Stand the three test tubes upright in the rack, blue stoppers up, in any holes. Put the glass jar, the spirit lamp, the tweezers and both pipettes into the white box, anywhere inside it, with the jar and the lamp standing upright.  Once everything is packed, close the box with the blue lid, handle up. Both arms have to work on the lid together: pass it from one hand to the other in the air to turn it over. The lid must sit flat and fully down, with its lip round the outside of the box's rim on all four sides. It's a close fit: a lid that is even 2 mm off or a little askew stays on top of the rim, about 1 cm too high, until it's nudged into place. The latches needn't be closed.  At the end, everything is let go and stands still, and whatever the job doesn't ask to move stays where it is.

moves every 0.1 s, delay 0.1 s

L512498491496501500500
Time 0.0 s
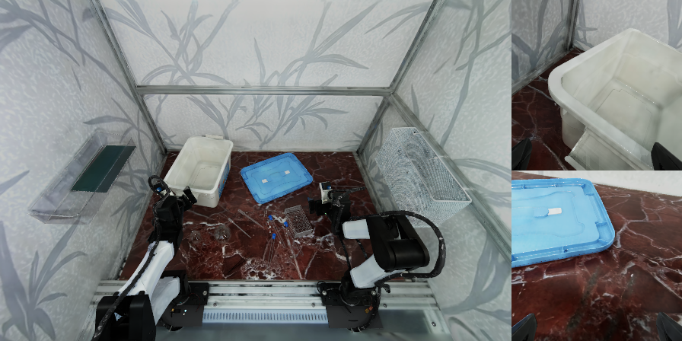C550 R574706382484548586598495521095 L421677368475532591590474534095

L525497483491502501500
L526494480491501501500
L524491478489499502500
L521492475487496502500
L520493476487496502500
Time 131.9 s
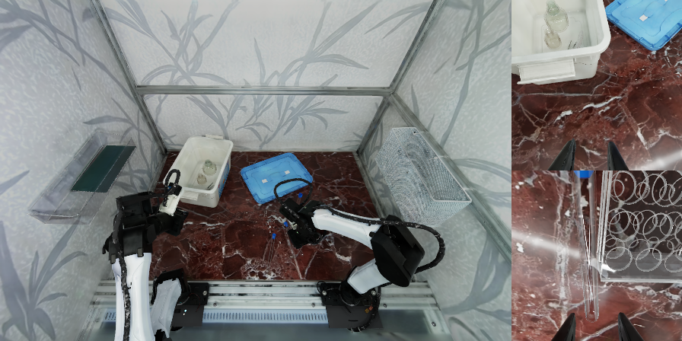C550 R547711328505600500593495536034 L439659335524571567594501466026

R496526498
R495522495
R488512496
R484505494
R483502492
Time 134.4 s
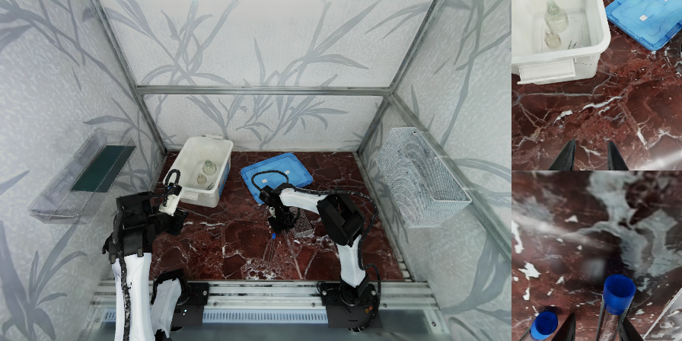C550 R531720342509598481593498537034 L439659335524571567594501466026

R506500494496499497500
R506500494496499497500
R506500494496499497500
R506500494496500497500
R506500494496500497500
R506500495496500497500
R506500494496500497500
R506500494496500497500
R506500495497500497500
R506500495497500497500
R506500495497500497495
R506500494497500497495
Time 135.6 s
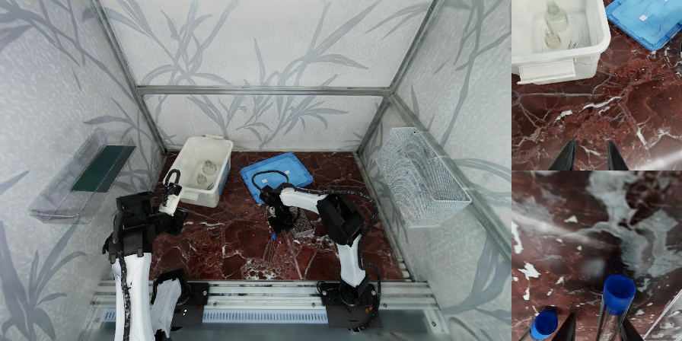C550 R531720342509597480593499537033 L439659335524571567594501466026

R506500495497500497494
R505500495497500497494
R505500496497500497494
R505500496498499497494
R505500496498499497494
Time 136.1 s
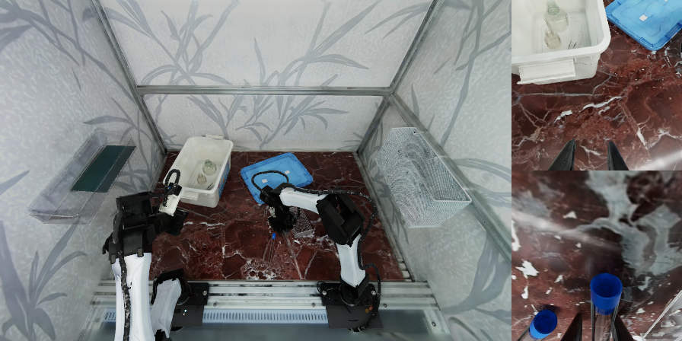C550 R531720341510597479593499537022 L439659335524571567594501466026

R505500497498499497494
R505500497498500497494
R505500497498500497494
R505500497498500497494
R505500497498500497495
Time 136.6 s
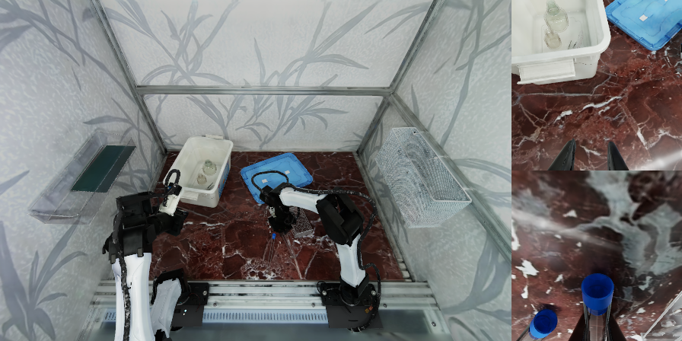C550 R531720341510597478593499537015 L439659335524571567594501466026

R505500497499500497495
R505500497499500497507
R505500497
R505500497
R505500497
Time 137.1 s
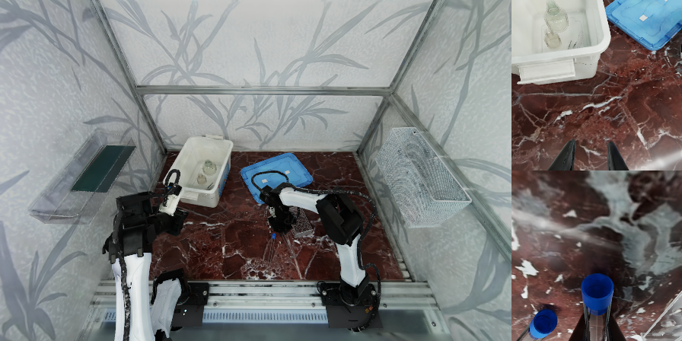C550 R531720341510597478593499537014 L439659335524571567594501466026

R505500497
R505500497
R504500497
R503500498
R502500498
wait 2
